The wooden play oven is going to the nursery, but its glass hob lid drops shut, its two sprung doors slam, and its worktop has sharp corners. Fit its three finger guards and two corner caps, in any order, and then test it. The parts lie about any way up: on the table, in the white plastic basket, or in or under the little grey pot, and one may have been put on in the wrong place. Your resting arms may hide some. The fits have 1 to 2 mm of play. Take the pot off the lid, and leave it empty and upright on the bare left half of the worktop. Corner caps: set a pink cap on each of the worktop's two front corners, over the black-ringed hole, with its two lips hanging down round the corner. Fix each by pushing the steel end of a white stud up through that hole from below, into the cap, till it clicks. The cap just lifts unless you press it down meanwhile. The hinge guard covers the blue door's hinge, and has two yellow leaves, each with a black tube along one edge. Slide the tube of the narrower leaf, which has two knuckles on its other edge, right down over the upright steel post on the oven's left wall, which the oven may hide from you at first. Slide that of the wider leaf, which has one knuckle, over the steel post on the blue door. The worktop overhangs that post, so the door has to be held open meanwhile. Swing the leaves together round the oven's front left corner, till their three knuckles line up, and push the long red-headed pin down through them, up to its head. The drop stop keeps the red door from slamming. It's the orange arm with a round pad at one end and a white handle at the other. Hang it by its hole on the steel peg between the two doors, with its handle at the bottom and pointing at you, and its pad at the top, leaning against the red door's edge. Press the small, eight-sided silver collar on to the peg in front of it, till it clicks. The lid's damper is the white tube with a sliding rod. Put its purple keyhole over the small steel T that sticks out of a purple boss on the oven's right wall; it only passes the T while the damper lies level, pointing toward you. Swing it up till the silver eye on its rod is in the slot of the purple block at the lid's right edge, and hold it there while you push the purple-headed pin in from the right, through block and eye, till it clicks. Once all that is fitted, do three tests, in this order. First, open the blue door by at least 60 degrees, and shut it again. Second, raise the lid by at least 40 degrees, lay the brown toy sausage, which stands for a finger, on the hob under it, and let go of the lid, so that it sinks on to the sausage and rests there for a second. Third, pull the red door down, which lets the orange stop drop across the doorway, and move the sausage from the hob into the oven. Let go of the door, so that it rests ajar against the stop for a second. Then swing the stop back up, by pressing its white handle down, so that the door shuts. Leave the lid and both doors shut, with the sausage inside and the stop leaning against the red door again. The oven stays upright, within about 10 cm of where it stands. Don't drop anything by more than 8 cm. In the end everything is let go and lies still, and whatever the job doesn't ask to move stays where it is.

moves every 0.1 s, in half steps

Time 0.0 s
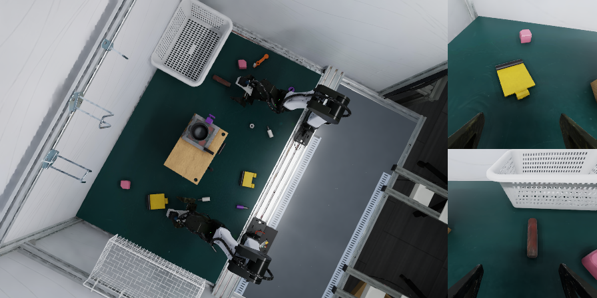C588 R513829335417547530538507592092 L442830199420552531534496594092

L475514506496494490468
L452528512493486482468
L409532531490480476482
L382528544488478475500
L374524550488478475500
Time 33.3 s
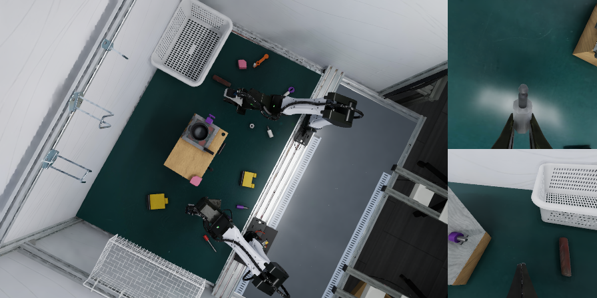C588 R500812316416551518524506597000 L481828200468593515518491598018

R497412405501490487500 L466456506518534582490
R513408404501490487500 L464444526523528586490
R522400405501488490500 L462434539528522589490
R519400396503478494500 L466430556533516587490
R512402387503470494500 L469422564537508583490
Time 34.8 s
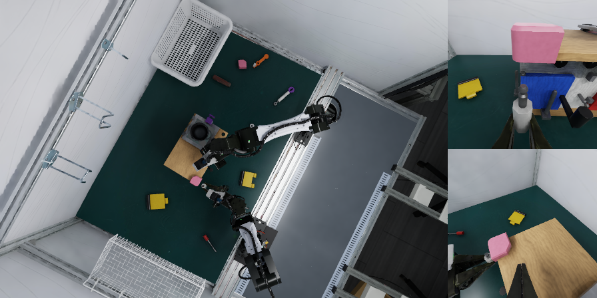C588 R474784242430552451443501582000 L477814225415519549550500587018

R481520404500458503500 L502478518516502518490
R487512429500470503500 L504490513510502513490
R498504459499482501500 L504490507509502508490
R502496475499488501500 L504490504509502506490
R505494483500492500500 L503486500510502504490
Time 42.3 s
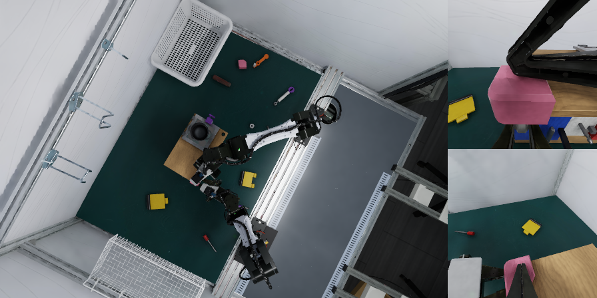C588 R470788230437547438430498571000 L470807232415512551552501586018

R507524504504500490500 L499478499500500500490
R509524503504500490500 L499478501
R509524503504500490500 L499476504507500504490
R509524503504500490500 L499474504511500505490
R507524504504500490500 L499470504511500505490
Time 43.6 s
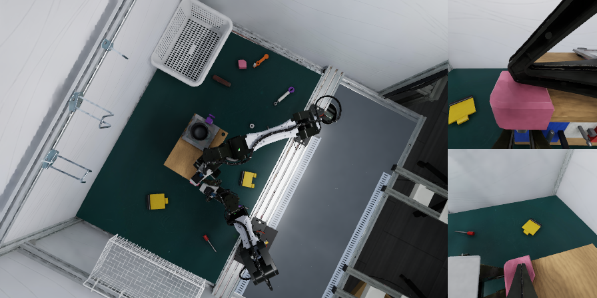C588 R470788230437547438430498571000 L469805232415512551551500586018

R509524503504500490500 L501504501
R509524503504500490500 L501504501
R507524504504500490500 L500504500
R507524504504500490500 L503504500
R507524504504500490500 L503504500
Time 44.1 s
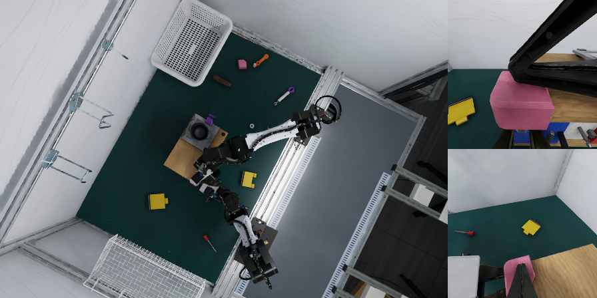C588 R470788230437547438430498571000 L469805232415511551551500586018

R509524503504500490500 L503504500
R509524503504500490500 L501504499
R509524503504500490500 L501504499
R507524504504500490500 L500504497
R507524504504500490500 L501504499
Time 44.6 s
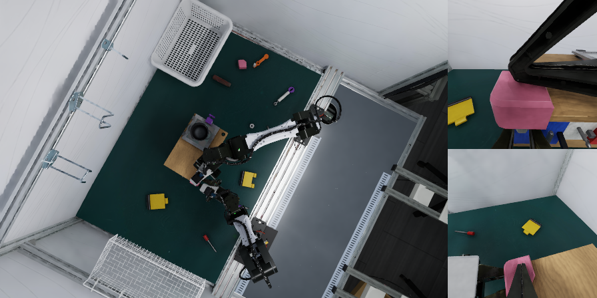C588 R470788230437547438430498571000 L469805232415510551551499586018

R507524504504500490500 L501504499
R509524503504500490500 L501504499
R509524503504500490500 L500504497
R513510504505500486500 L500502500
R517498508507500481500 L500500500
R516472507505500483500 L500500500500500500514
R507446504503500491500 L500500500500500500508
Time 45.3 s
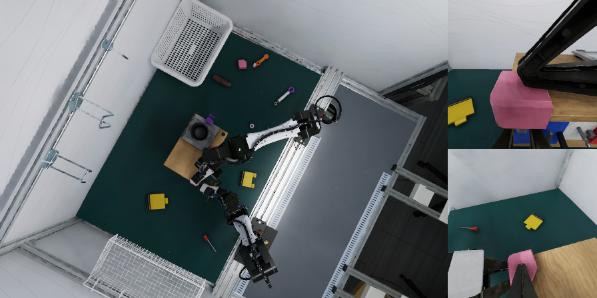C588 R473788231441554440430502571000 L469805232415510551552499586023

R496442499500500503500 L518504481499496499507
R486440495496500513500 L538510461494492497500
R480440492493500519500 L557500455496494499500
R477440492493500521500 L563486458501496501500
R477438492493500521500 L538492470
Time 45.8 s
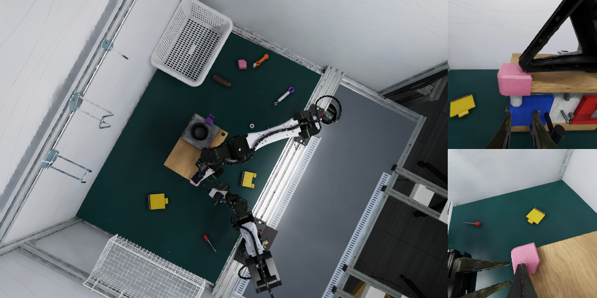C588 R474788232444558441430505571000 L480803228417507555555498583027

R476440493493500521500 L512506476494492497500
R476440493493500521500 L494516483493490496500
R476440493493500521500 L493516487493492496500
R477440492493500521500 L494512489494492497500
R480440492493500521500 L494512489494494497500
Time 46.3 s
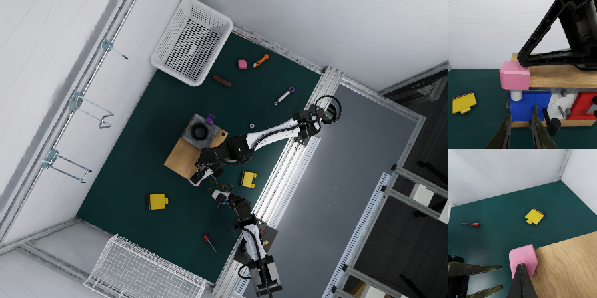C588 R473787232443558442430504572000 L481803227416508554554498584027

R484444493493500521500 L496508490496494499500
R486452495493500519500 L497504494
R490462496495500514500 L499500496
R496470499496500510500
R499476499497500506500
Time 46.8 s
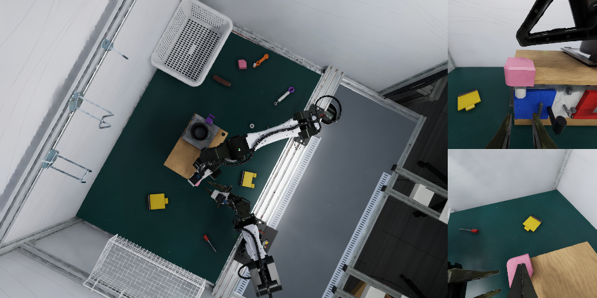C588 R471783231440553441430501572000 L481804226415510552552499585027

R501480499
R503484500
R504490501
R506494503
R504496501
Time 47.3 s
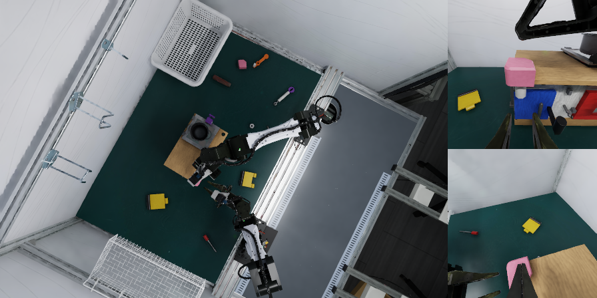C588 R471782231439552440430500572000 L480804226415510552552499586026

R504496501
R504500501
R503502500
R503504500
R503506500
R503506500
R503504500
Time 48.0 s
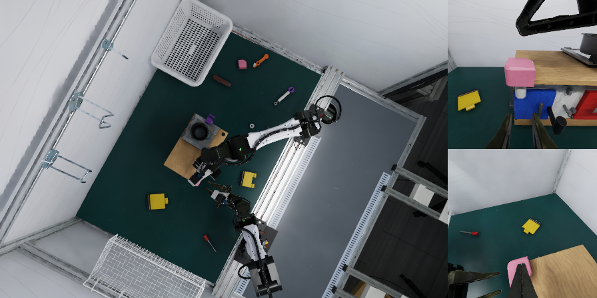C588 R471781231439552440430500572000 L480804226415510552552499586026

R503504500
hold
hold
hold
R533504515506496497540 L507492510504512490508
R564506531510494493540 L514484517510524481508
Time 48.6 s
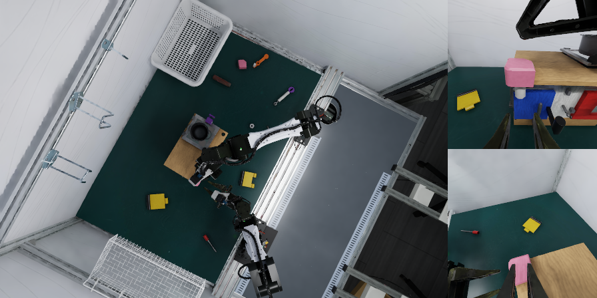C588 R473781232440553441430501572027 L481803226416510554554497584031

R614512552518490487540 L517434522529536475506
R644514567527488484540 L517394528546542472500
R655544567539480477540 L517372531556548476500
R657576560550474471526 L519372529559550479500
R644616544562468465510 L516412524548548482500
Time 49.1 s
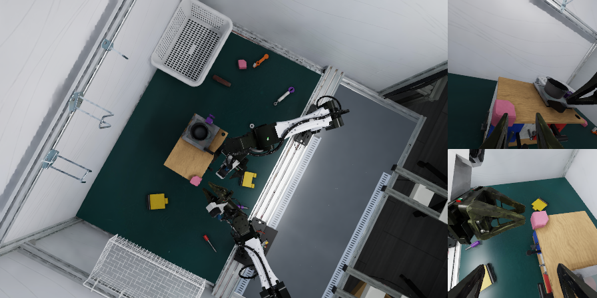C588 R498779241447564444425495566088 L482782227428496569566467567034

R639646537570466459500 L513432521542544485500
R636652526571464458500 L509452517530532490500
R639644523573464459500 L506458511523522494500
R635632525572464463500 L502470510513512498500
R632622527570464465500 L497478506508506500500
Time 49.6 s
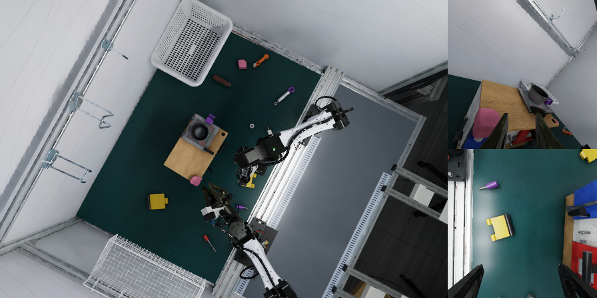C588 R525804244476592470410491544091 L482776228439488578572451549034

R608628512566462466500 L497480506
R585636499566462466500 L496480504
R529634475552470469500 L496482504
R487628462542476474500 L496482504
R464588468527486484500 L496482504
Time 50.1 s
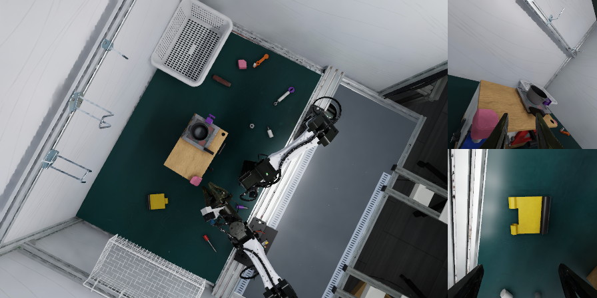C588 R534826237497600496403498523091 L482776228440488579572450548034

R463554472517490491500 L496482504
R484532490511492494500 L497484503
R500524500510492493500 L499492501
R513526507510494490500
R513526507510494490500
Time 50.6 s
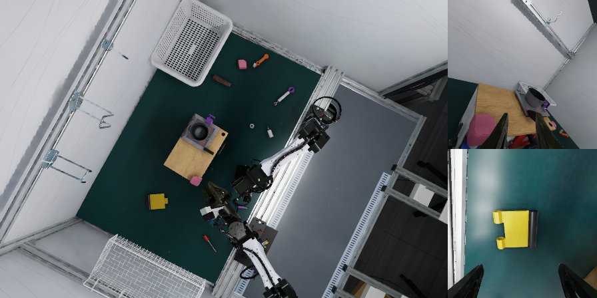C588 R529828234495600497402496522091 L482773229440486579573450547034

R513526507510494490500
R511526508511494491500
R513524507511496491500
R510514507507496493500
R506504503
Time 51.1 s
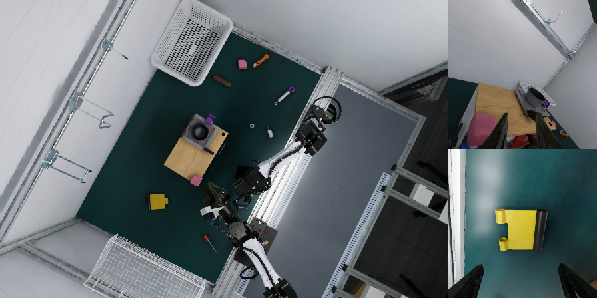C588 R530831234500600501402500519091 L482774229440486579573450547034

R500498503
hold
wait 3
R493518496499502504500
R486534492494502509500
R486550492494502509500
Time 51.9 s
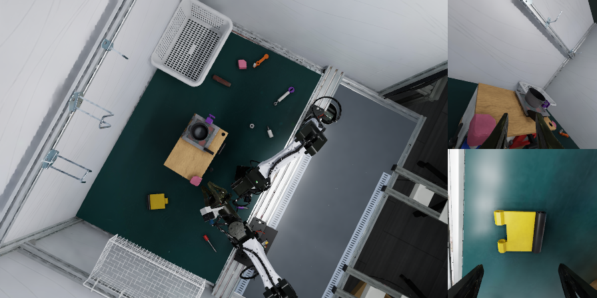C588 R530832234498600500402499519091 L482774229440486579573450547034

R491560494497502506500
R494560497
R499560499500502503500
R503542503
R506526503501502501500
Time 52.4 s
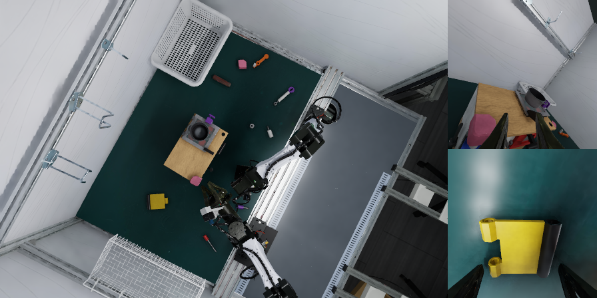C588 R530842235498600501402498519091 L482774229440486579573450547034

R504512501
R503508500
R503508500
R503508500
R504508499
R506508500
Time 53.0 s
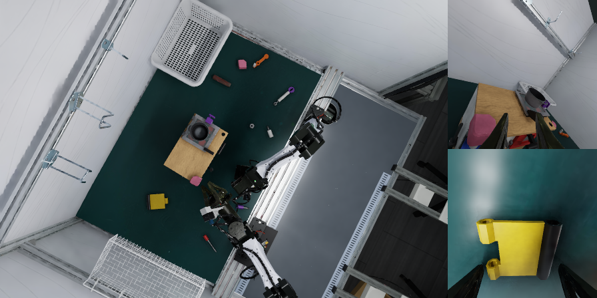C588 R530842235498600501402497519091 L482774229440486579573450547034

R506508500
R504504501
R503502500500502500460
R504502501501502499460
R501502501500502500460
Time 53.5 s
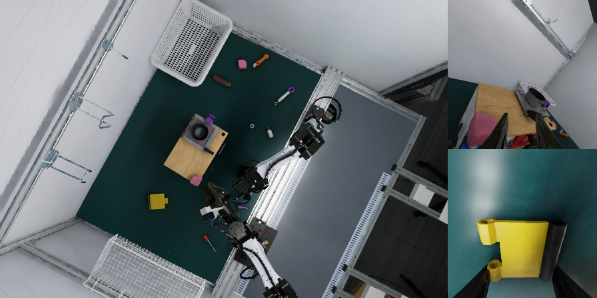C588 R530843235498600501402498519072 L482774229440486579573450547034

R501502501500500500460
R501502501500500500460
R501502501500500500460
R510478510504500496490
R519452515507500493490
R507428507503500497490
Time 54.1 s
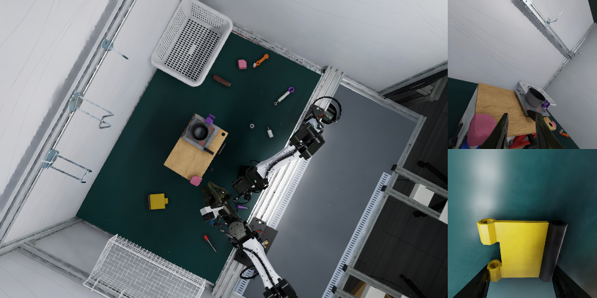C588 R531842236500600503402500520072 L482774229440486579573450547034

R496404496497500503490
R486414489493500507490
R488432489493500507490
R497456497
R499468499
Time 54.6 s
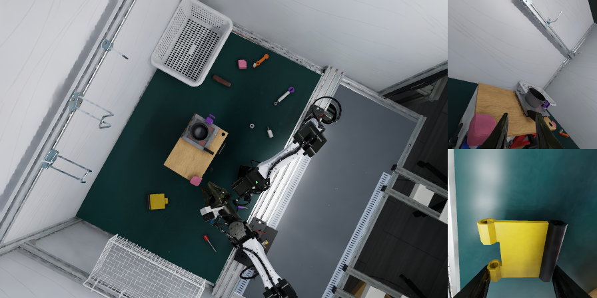C588 R531835235500600503402499520072 L482774229440486579573450547034

R497468497
R494468494496500504490
R494470494496500504490
R494476494496500504490
R497486497
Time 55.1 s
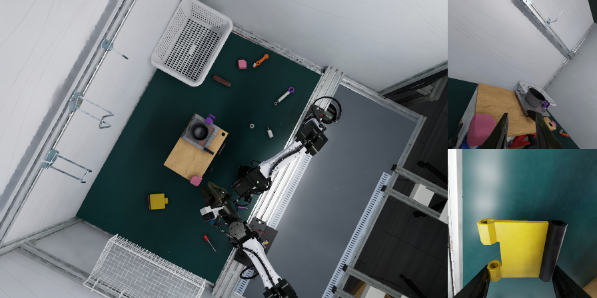C588 R530831235498600501402498520072 L482774229440486579573450547034

R500496500
hold
hold
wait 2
R535498504507490484490
R574492510514480471490
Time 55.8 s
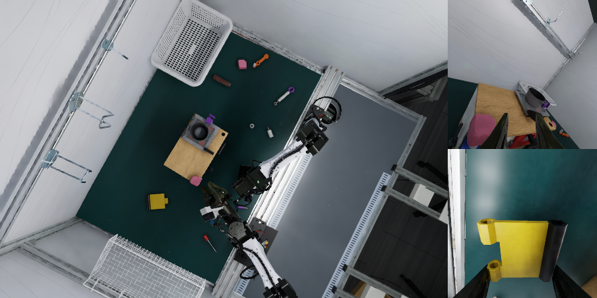C588 R532830235500600503402499519072 L482774229440486579573450547034

R558456495507480481490
R532426478494482497490
R490390468479490519490
R465370467469496532490
R463362472467500537490
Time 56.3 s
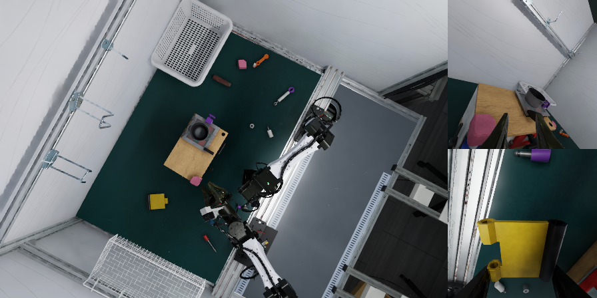C588 R533812230491599495401492512072 L482774229440486579573450547034

R461366479468502536490
R466368486468504536490
R466366489468504536490
R455360489461510540490
R443352484453514543490
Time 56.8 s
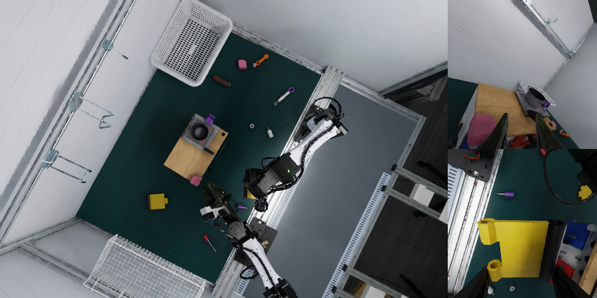C588 R529787228470593477405474516072 L482774229440486579573450547034

R409364476441522541490
R381376468430526538490
R362386470427524535490
R360386475426522537490
R355392480427516538490
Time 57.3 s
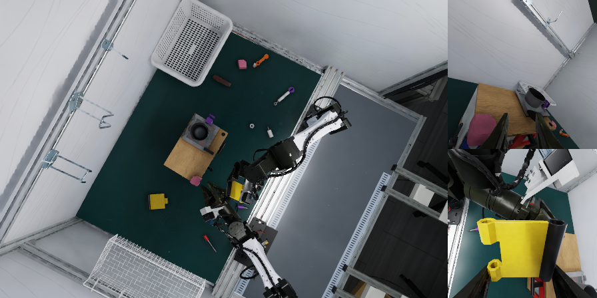C588 R509764229444569454418464546072 L482774229440486579573450547034

R350402486428510537490
R346422501434506536490
R343440515440504534490
R359480536458506529490
R372512552474508527490
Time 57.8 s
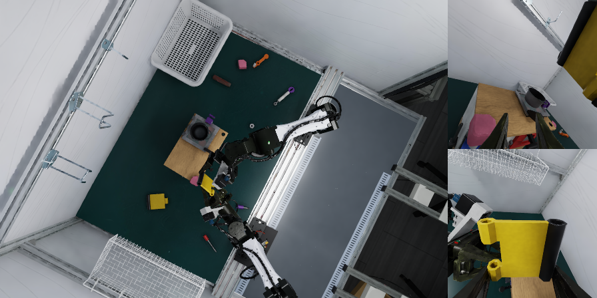C588 R483754236429542443430469565072 L482774229440486579573450547034

R408568555499508516490
R432608553517510505490
R454618545525506500490
R464616540527506498490
R468590536520506500490
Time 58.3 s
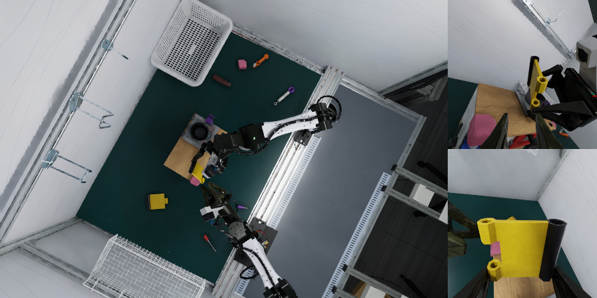C588 R477771244428548450432467565072 L482774229440486579573450547034

R471570530513504501490
R472540520509504506490
R473524513504502507490
R473516508503502508490
R475516506502502507490
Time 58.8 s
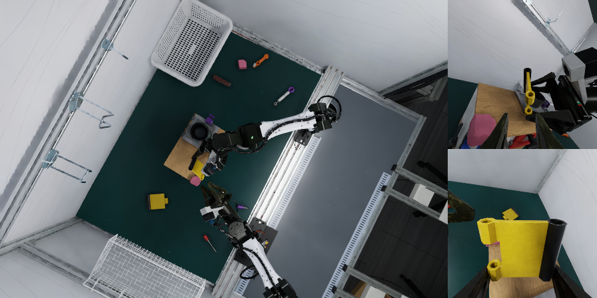C588 R476778248428552454432464564072 L482774229440486579573450547034

R475516506502502507490
R476518505500502506490
R479516505
R485508505
R492498503
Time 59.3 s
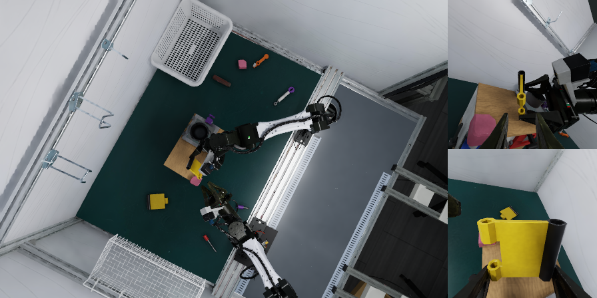C588 R474781248427552455433463565072 L482774229440486579573450547034

R497490500
R499494499
hold
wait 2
L492490511501500501500
L482482524504500504500
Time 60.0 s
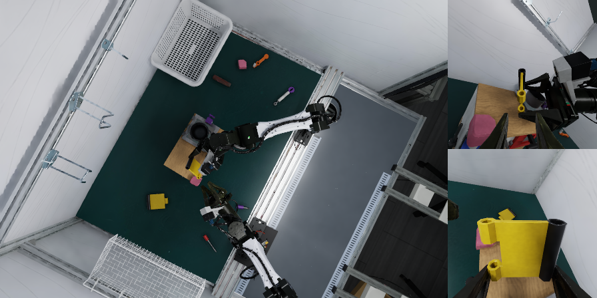C588 R473780248426550455434462565072 L482773229440486579573450547034

L474478533506500506500
L471482539504500504500
L472486537
L474480536503502506500
L482482524503502506500
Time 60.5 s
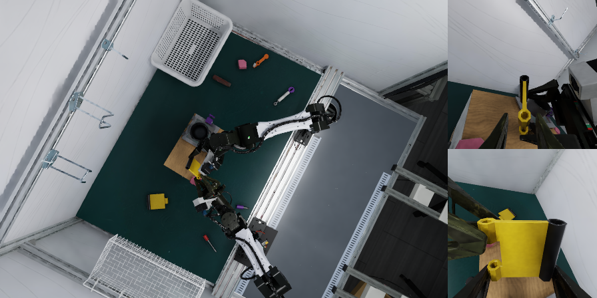C588 R473780248426550455434462565072 L475773237439487578572450548034

L492492511
L503494503
L504494501
L504498504
L504500504
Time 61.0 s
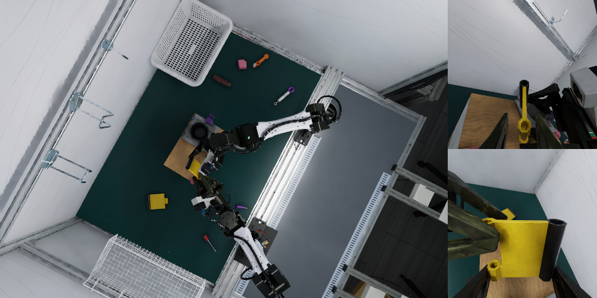C588 R473780248427551455434462565072 L474772238439485578573450547034

L504500504
L504502504
L503502503
hold
L501502501499500499494
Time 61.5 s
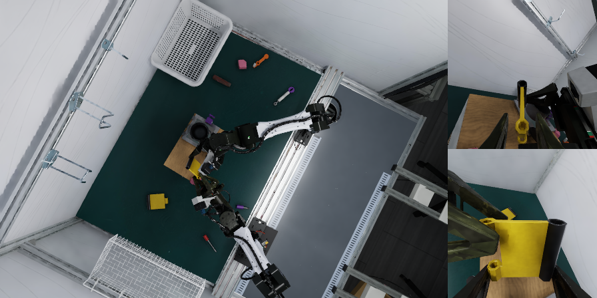C588 R473781248427551455434462565072 L474772238440485579574451546034

L500502500499500499494
L500502500499500499488
L500502500499500499488
L500502500499500499488
L500502500499500499489
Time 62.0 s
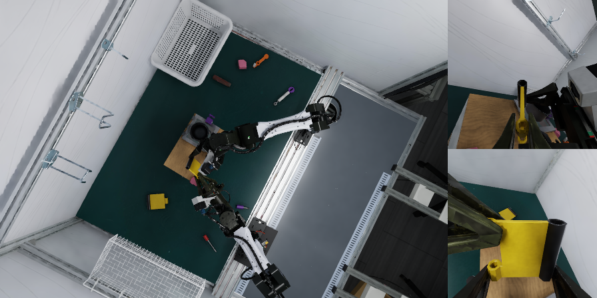C588 R473781248427551455434462565072 L474772238440485579574451547016

L500500500499500499491
L500500500499500499492
L500500500499500499495
L500500500500500500495
L500500500500500500504
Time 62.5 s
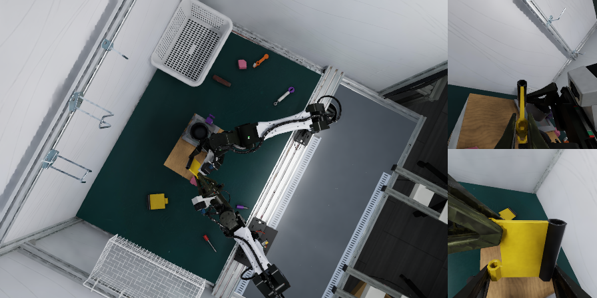C588 R473781248427551455434463565072 L474772238441486579574451547014

hold
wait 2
R500498500501498501517
R500496500501498501517
R500498500501498501515
L501496499
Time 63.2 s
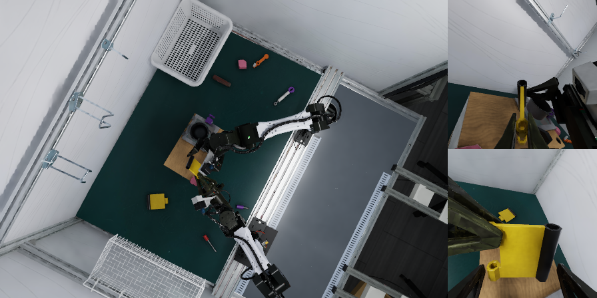C588 R473780248427550455434461564088 L474773239440487579573451547014

L501494499
L501494499
R524492512499500496500 L501494499
R549484525500498494500 L501494499
R563468541499502496500 L501494499
R569454553496508499500 L501494499
R559458534487524502460 L503504503499502499500
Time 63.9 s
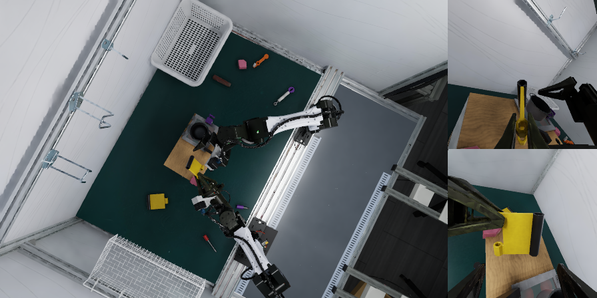C588 R480773254425549456436461566079 L474772238440486579574451547014

R550476515480538500460 L504514504494504497500
R551514499469550501467 L498526493479506499500
R553532485459554505488 L493536479467510499500
R561556483456554508493 L474530447455508504500
R558560486454554511500 L463520428448508508500
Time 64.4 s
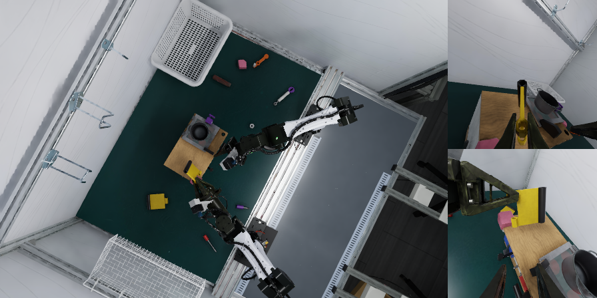C588 R493779251419546465449473582037 L472774234441493581575457551014

R555562492449560515500 L453516419442502514500
R555562498442564519500 L453524419438500518500
R552562498449560518500 L462568450435498515500
R552560498455552515500 L471602478435496515500
R538542501468540513500 L489622512444500509500
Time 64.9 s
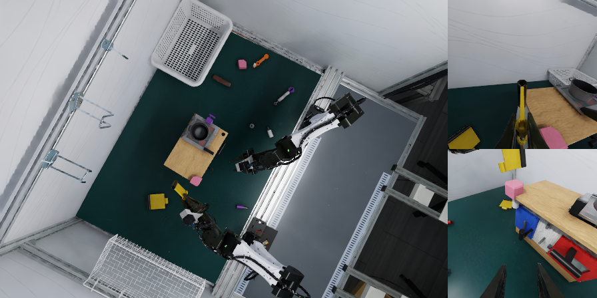C588 R510801245410539479474494596036 L460776219435510576575489566014

R530536501478528509500 L498630525452500504500
R514524508487520504500 L508620527463500495500
R509518508496512501500 L509594520473500493500
R504512510499510501500 L503552506486498497500
R503514508500508500500 L501532499493498499500
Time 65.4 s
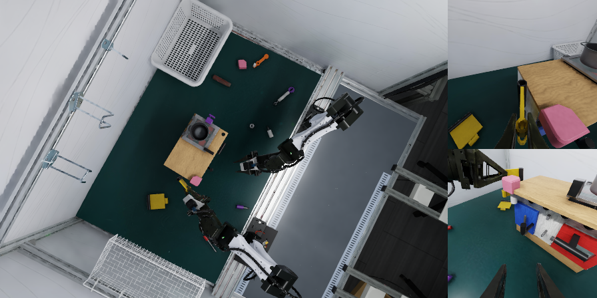C588 R512804244408536483481499598036 L461792224438525574577501564014

R503514508500506500500 L501524496496498499500
R503514508 L500522497
R504514507 L500522497496498496500
R504514507 L501524496496498496500
R504514507 L503522497496498496500
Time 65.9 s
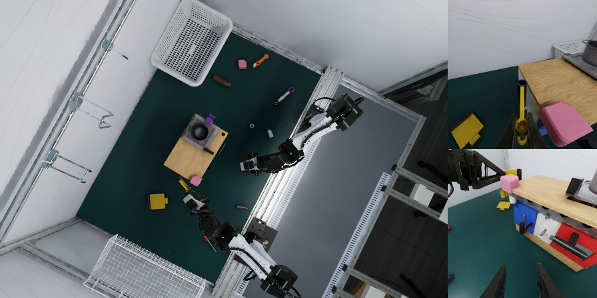C588 R512804245408536484482499598036 L461793223437525574576501564014

R503510506 L501516499
R501504504 L500506500
hold
hold
hold
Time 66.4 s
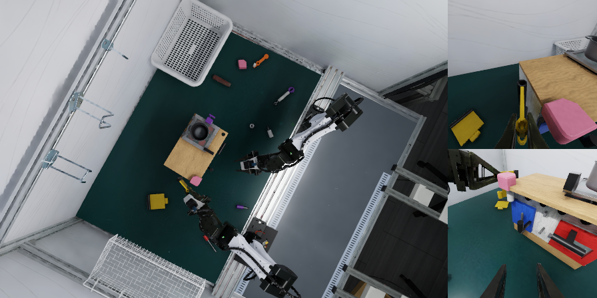C588 R512805245408536485484499599036 L461795223437527573576501565014

hold
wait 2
L504502507500498500490
L506502511
L506502511500496500490
L501502504503496500490
